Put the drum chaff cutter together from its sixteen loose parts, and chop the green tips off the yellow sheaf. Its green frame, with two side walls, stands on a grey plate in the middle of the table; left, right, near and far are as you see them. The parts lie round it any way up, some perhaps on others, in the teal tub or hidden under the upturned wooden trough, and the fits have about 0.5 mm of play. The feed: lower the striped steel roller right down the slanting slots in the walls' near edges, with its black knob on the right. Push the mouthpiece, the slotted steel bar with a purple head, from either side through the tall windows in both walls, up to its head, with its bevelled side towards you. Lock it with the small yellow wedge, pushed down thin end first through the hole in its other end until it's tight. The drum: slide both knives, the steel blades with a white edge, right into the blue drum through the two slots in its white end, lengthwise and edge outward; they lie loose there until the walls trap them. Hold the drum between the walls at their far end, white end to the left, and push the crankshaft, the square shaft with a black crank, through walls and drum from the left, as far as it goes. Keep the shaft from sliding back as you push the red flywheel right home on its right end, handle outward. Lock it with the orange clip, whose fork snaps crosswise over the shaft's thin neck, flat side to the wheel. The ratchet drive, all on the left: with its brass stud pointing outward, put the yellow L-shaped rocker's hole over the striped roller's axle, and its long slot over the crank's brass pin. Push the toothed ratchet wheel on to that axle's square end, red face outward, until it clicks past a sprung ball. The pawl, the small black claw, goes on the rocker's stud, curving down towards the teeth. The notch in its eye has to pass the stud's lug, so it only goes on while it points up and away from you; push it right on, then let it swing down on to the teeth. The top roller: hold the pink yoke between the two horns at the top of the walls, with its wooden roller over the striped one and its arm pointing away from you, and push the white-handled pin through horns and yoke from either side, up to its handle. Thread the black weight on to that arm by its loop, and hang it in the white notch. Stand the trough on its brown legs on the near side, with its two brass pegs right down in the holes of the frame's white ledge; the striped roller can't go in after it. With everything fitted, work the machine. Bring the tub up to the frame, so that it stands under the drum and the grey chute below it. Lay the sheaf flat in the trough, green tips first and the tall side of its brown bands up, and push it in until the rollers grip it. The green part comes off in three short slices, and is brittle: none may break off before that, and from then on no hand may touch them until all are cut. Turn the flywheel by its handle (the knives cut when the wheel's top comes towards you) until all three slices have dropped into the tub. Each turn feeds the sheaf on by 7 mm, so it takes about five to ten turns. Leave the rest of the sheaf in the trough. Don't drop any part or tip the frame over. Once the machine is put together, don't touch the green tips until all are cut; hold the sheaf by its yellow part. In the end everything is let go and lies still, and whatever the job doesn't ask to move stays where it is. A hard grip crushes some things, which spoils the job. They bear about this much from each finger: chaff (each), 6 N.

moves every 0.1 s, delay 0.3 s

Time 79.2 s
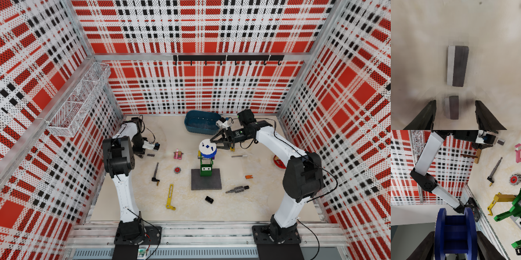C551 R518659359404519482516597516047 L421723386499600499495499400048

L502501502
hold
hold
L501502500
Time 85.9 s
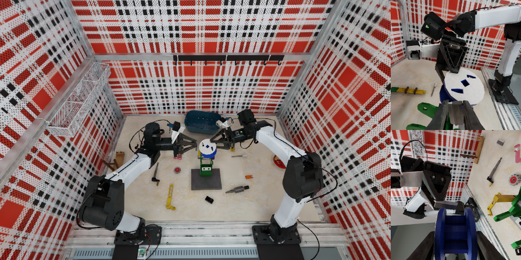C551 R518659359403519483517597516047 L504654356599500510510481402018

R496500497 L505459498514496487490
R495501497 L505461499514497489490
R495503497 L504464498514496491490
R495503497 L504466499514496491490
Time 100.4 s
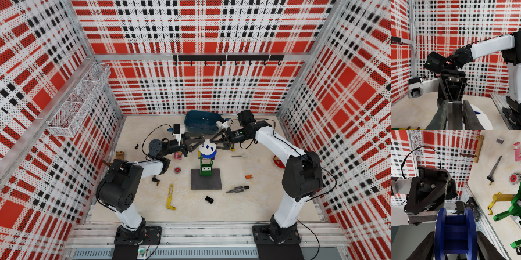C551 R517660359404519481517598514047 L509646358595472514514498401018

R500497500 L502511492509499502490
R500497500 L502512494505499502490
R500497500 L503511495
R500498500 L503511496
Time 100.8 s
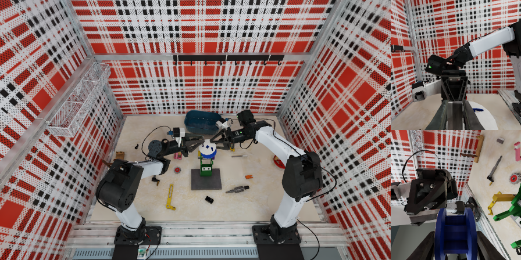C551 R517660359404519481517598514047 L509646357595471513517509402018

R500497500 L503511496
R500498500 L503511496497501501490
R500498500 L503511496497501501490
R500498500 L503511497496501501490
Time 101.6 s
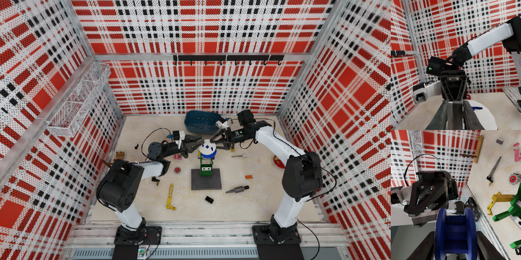C551 R517660359404520482517597515047 L509647356594470514519514403018

R500496499 L502506500497501501490
R500496499 L502506500497501501490
R500496499 L501506500497501501490
R500496499 L501505500497501501490
R499496499 L501505501498501501490
R499496499 L501508500497501501490
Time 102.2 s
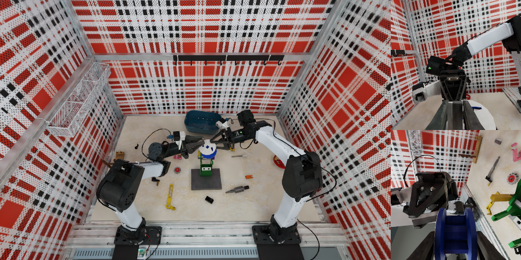C551 R518660359404520482518597514047 L509648356594470514519514403018

R499496500 L502511500496502501490
R500496500 L502511500496502501490
R499496500 L502513501495501500490
R499496499 L502515501494501500490
R499496499 L502515501493501501490
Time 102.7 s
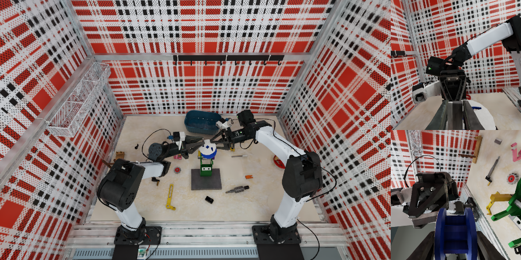C551 R518660359404521482518597515047 L509648356594469514519515403018

R500495499 L502514500493502501490
R500495499 L502514500494503502490
R500495499 L502514499494503502490
R499495499 L502514499494503502490
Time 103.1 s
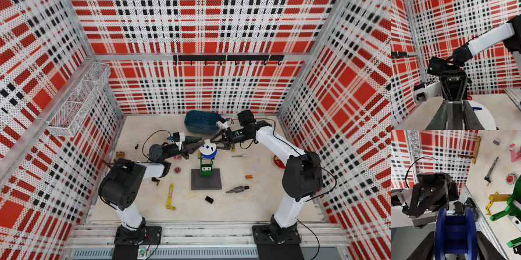C551 R518661360404521483519597515047 L509648356593468515521514403018

R499495499 L502514499494503502490
R499495499 L502514499494503502490
R500495499 L502514499494503502490
R500495499 L501514499494503502490
R500495499 L501515499495503502490
R499495499 L501517499494503503490
R499495499 L502519500493504503490
R499495499 L502521500492504503490
R500495499 L502522500491504504490
R500495499 L503524500491504504490
R500496499 L503525500491504504490
R499496499 L503525500491504504490
R499495499 L503525499491504504490
R499495499 L502524499491504504490
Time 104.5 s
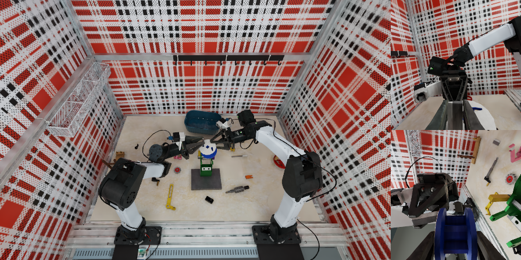C551 R518661360404521483519597515047 L509648356593467516521513403018

R500495499 L502525499491504504490
R500495499 L502525499491504505490
R500495499 L502524499491504505490
R499495498 L502525499491504505490
R499495498 L502525499491505505490
R499495498 L500520501492504505490
R500495499 L498515503492503505490
R500495499 L498515503492503505490
R500496498 L499516502492503505490
R500501497 L502517498490505505490
R500503496 L505519494489508505490
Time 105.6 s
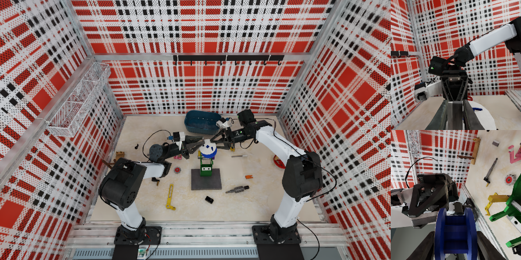C551 R518659360404521483518597517047 L509648356593467516521513403018

R500502496 L505519494488508505490
R501502496 L504519494489508505490
R501503497 L504519494491508506490
R501503497 L502519497492505506490
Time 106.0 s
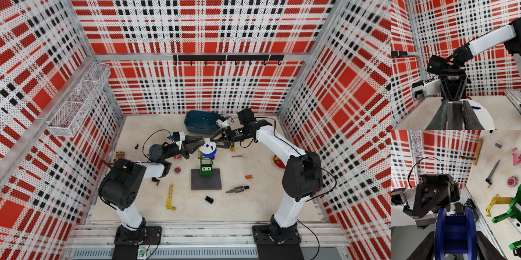C551 R517659360404520483518597517047 L509647356593467516521511403018

R500503497 L501519500494504507490
R500503497 L499519502494502508490
R500503497 L498519504494501508490
R500502498 L499518504494501507490
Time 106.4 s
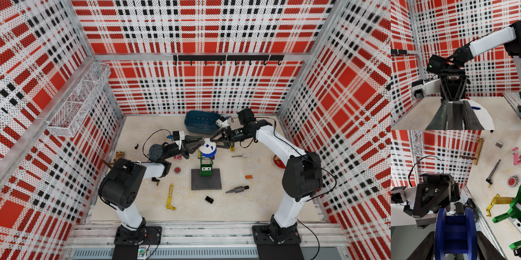C551 R517659360404520483517597517047 L509648356593467516520509402017

R501501498 L499518503494501506490
L501517501494503505490
L502516498494504504490
R500500498 L502516499494504504490
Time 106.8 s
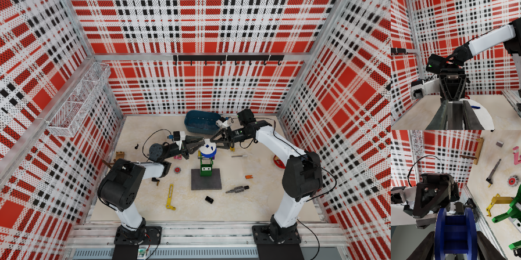C551 R517659360404520482517597517047 L509648356594469516520510402017

R500500498 L501516500494504504490
L501516500493503504490
L501516500493503504490
L501516500493503505490
L501516500493503505490
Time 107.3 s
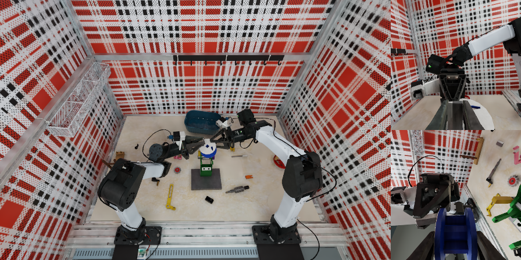C551 R517659360404520482517597517047 L509648356594468515519510402017

L501516501493503505490
L501516501493503504490
L501514501497502504490
L500512501500500504490
L500514501499500505490
L501516502498501505490
L501517502496501505490
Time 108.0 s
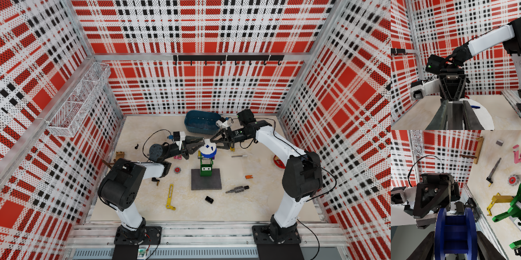C551 R518659360404520482517597516047 L509648356594468515519511402017

L501519503495501505490
L501520503494501506490
L502522503493502506490
L502521503493502506490
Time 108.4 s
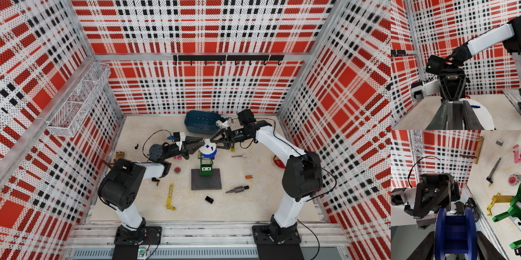C551 R518660359404520482517597515047 L509648355594468515520513403017

L501521503493501506490
L501521503493501506490
L501521503493501506490
L501521504493502506490
L501521504493502506490
L501521504493502506490
L501521504493502506490
L500520506492500506490
L498520508491499506490
L498520508491499506490
L499520508491499506490
L503521501488504506490
L507522494486508506490
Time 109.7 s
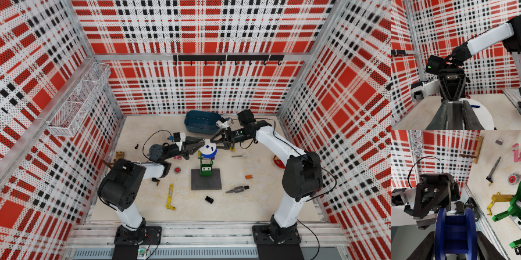C551 R518660359404520482517597515047 L509648355594469515520513403017

L506522495486507506490
L505521496487507506490
L502521501489503507490
L499521506491500509490
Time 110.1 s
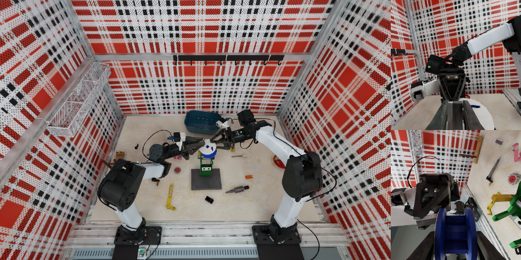C551 R518660359404520482517597514047 L509648355594469515519511402018

L498521508491499509490
L498521507491499508490
L499523506491500507490
L501522504491502505490
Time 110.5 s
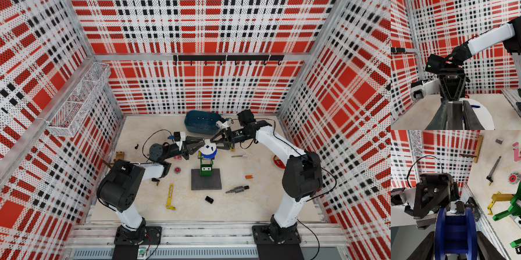C551 R518659359404519482517598514047 L510648355594470516520511403018

L503521501492503502490
L504521500492504501490
L502521502492503502490
L503521502491503504490
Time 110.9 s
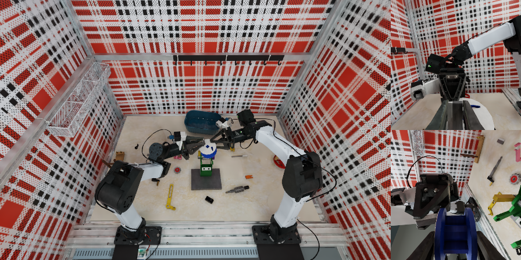C551 R518659359404519482516598515047 L510648355594470516520511403018

L503523501488504507490
L503525500486505511490
L503525500486505510490
L503525500487505510490
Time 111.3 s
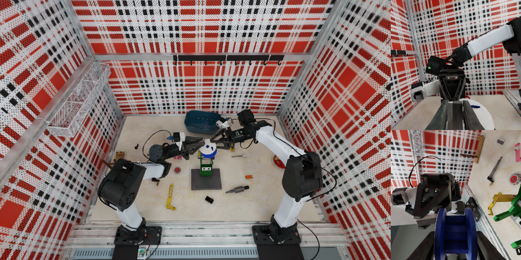C551 R518659359404519482516598515047 L509648355593468515520512403018

L502524501490503507490
L501523503492502505490
L501523503492502505490
L501523503491502505490
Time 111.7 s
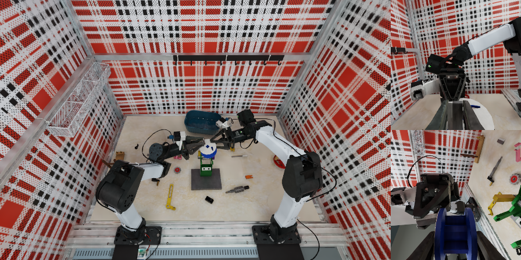C551 R518659359404519482516598515047 L510648356594470516520510402018

L501522503491502506490
L501522503491502506490
L501523503491502506490
L501523503491502506490
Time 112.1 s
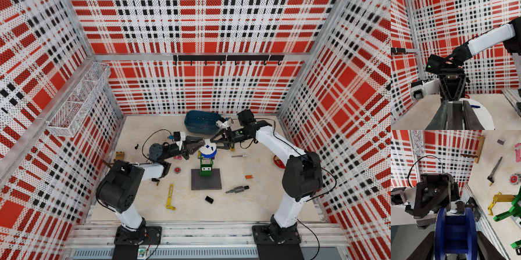C551 R518659359404519482516598515047 L509648355594470516520510403018

L501523503491502506490
L501522503491502506490
L501520503492502505490
L500518502494502505490
L500515502497501504490
L500512501499501503490
L500511501500500503490
L501513501498501504490
L501516502497501504490
L501518502496501505490
L502519502495502505490
L502521502494502505490
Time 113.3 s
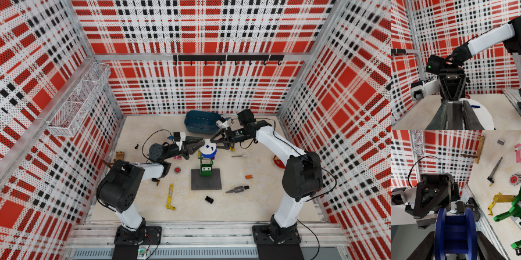C551 R518659359404519482516597516047 L509648355594469516520511403018

L502522502493502506490
L502522502493502506490
L502522502493502506490
L502521502493502505490
L502521502493502505490
L502521502493502506490
L502521502493502506490
L502521502493502505490
L502521502494502505490
L500522506492501506490
L498524510491499507490
L498523510491499507490
L499523509491500507490
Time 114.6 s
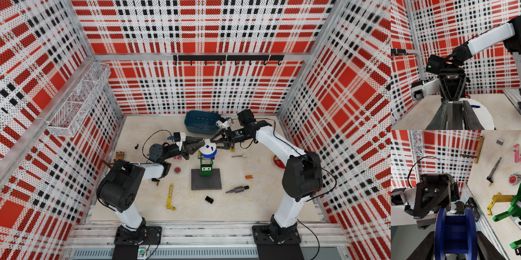C551 R518659359404519482517597515047 L509648355594469516520512403018

L504524501488505506490
L508525494485509506490
L508525494485509506490
L506525496486508506490
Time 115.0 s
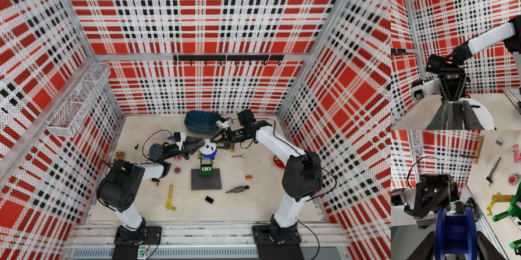C551 R518660359404520482517597515047 L510648356594470516520512403018

L502524502489504508490
L500524506491500510490
L498524509491499511490
L498525509491499510490
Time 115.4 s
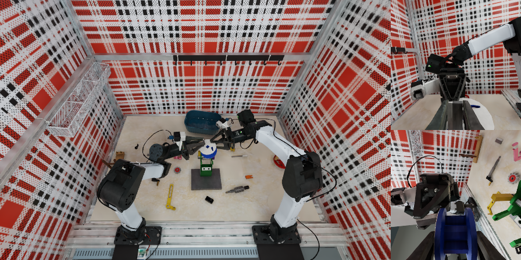C551 R518660359404520482518597514047 L510649356594469516520509402018

L500525507491500509490
L502524504491503505490
L503523502491504502490
L504523500491505501490
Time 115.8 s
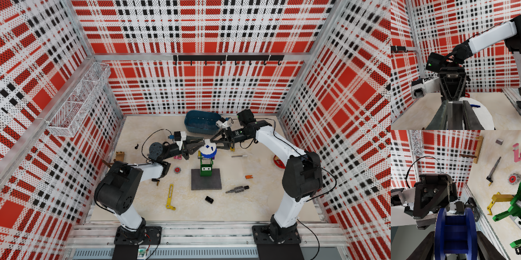C551 R518659359404520482517597515047 L510648356594472517521511403017

L503522502491504502490
L503522501490504503490
L504524500487505508490
L504527499484506512490
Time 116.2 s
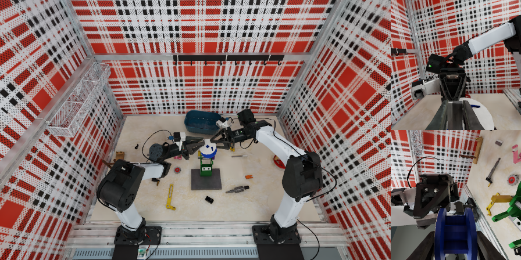C551 R518660360404520482517597516047 L509648356594468516520512403017

L504527499485506512490
L504527499486506511490
L502526501489504508490
L501525503491503506490
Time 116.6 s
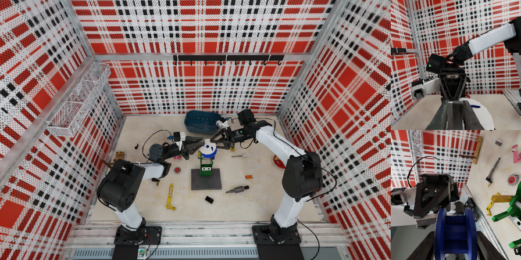C551 R518659359404520482517597515047 L509648356594470517520510403017

L501525503491503506490
L501525503491503506490
L501525503490503506490
L501525503490503506490
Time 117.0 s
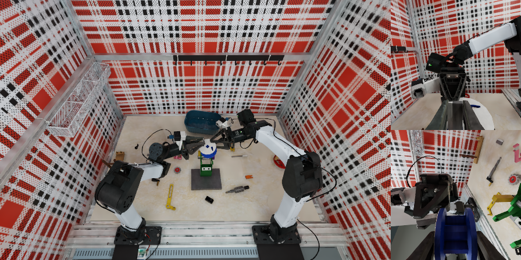C551 R518659359404520482517597515047 L509648356594471517520510403017

L501525503490503506490
L501525503490503506490
L502525503490503506490
L502525503490503506490
L501522503493503505490
L501520502495503504490
L501517502498502503490
L501514502499502502490
L502517502497502503490
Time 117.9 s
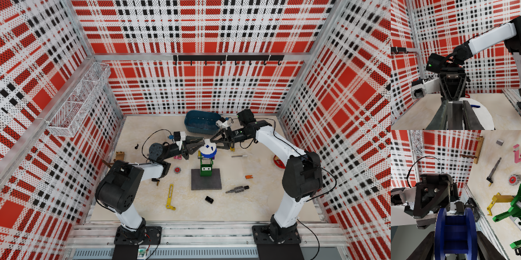C551 R517659360404520482517597516047 L509648356594469516521512403017

L503519503495502504490
L503521503493502505490
L503523504492503506490
L503524504491503506490
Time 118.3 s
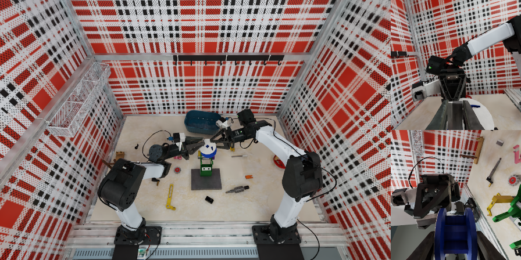C551 R518659360404520482517597516047 L509648355593468515521514403017

L504525504490503506490
L504525504490503506490
L504525504491503506490
L504525504491503506490
L504525504491503506490
L503525504491503506490
L504525504491503506490
L504525504491503506490
L503525504491503506490
L501524508490501507490
L498523512490499508490
L498523512490499508490
L500523510490499508490
L504525502486505507490
L509526494482511506490
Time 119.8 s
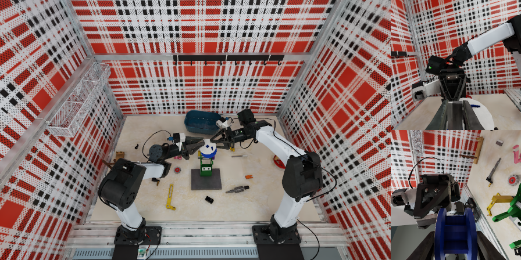C551 R518659360404520482517597516047 L509648355594469515521514403018

L509526494483510506490
L507525495485509506490
L503525502488504509490
L500525508490500511490
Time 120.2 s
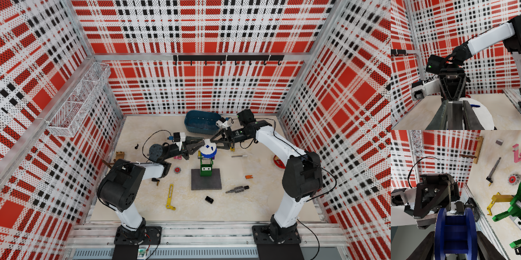C551 R518659359404520482517597514047 L509648355594469515520511403018

L498525511491498512490
L498525510491499511490
L499526509490500510490
L502526506490503505490
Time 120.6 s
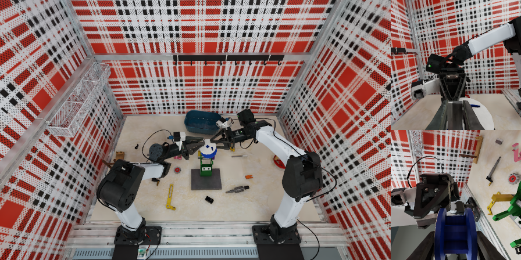C551 R518659359404519482517597515047 L509648356594471516520511403018

L504525503490504502490
L505524502491505500490
L504524502490505501490
L503523502489504503490
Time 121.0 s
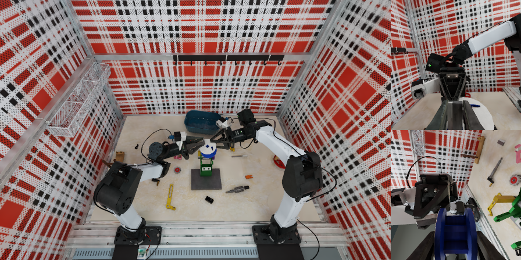C551 R518659360403519482516597516047 L509648356594470516520513403018

L504525501486505509490
L503527499485506513490
L503527499485506513490
L503528499486506512490
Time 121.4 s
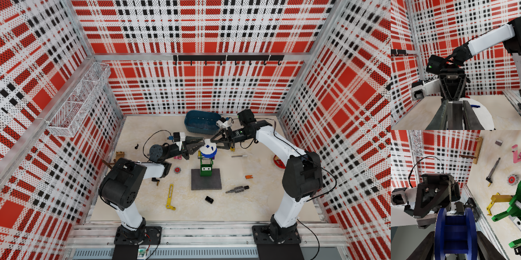C551 R518659360404520482517597515047 L509648356594468516520511403018

L502527502489504508490
L501525504492503505490
L500525504492503505490
L500525504491503505490
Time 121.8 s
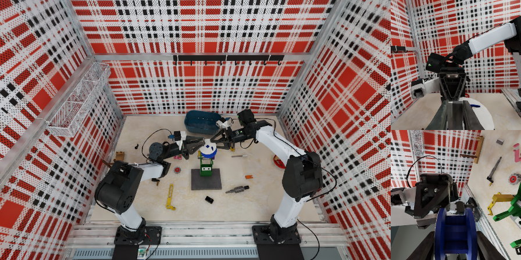C551 R518659359404519482517597515047 L510648356594471516520509402017

L501525504490503506490
L502525504490503506490
L501525504490503506490
L501525504490503506490
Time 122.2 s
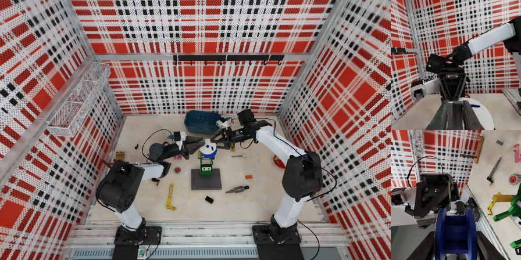C551 R518659359404519482517597515047 L509648356594470516520511403017

L501525504490503507490
L501525504490503507490
L501523503492503506490
L502521502494502505490
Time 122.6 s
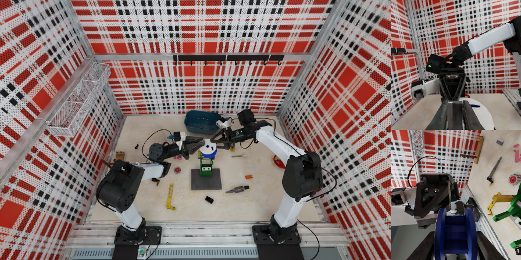C551 R518659359404519482517597515047 L509648356594470516520511403017

L502518501496502504490
L502515501498501503490
L502515501498501503490
L502517501497501504490
L503520501495502504490
L503522501494502505490
L503523502493502505490
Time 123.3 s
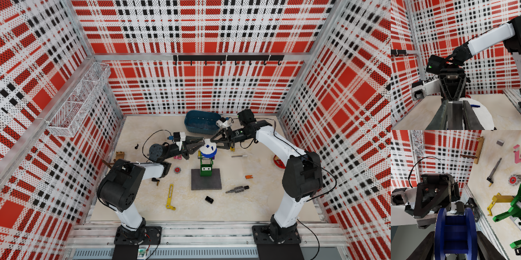C551 R518659360403519482516597516047 L509648356594469516520513403017

L503525502492502506490
L504526502491503506490
L504526502491503506490
L504526502491503506490
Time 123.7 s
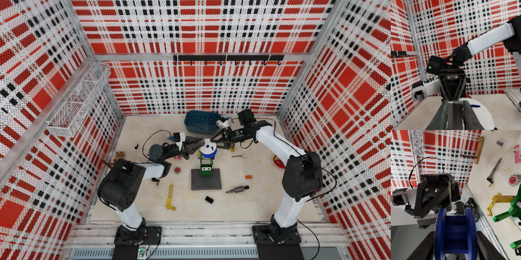C551 R518659360403519482516597516047 L509648355593468515521514403017

L504526502491503506490
L504526502491503507490
L504526502490503507490
L504526502490503507490
L504526502490503507490
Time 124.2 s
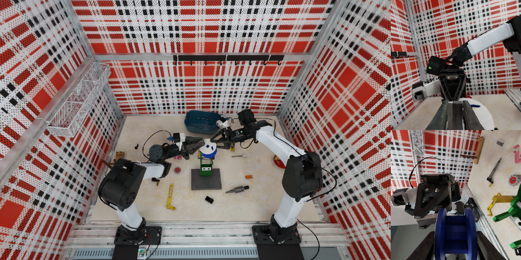C551 R518659360403519482516597516047 L509648355593468515521514403017

L504526502490503507490
L501524507490500507490
L498523512490498508490
L498523512490498508490
L498523512490498508490
L504525501486505507490
L510527492481511506490
L509526493482511506490
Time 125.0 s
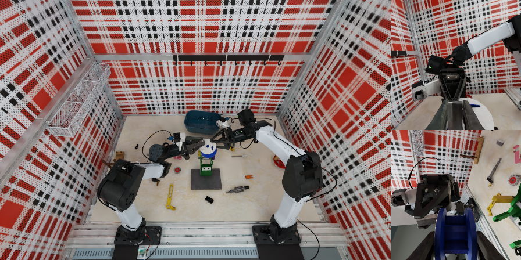C551 R518659360403519482517597516047 L509648355594469516521514403018

L508526494483510506490
L503525502488504509490
L500525507491500512490
L497525511492497513490
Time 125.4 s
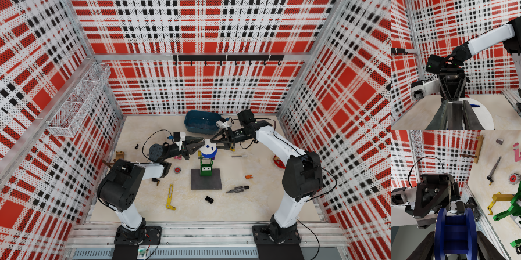C551 R518659359404519482517598514047 L509648356594469516519509402018

L498525510491498512490
L499526509491499510490
L501525505491502504490
L503524503491504500490
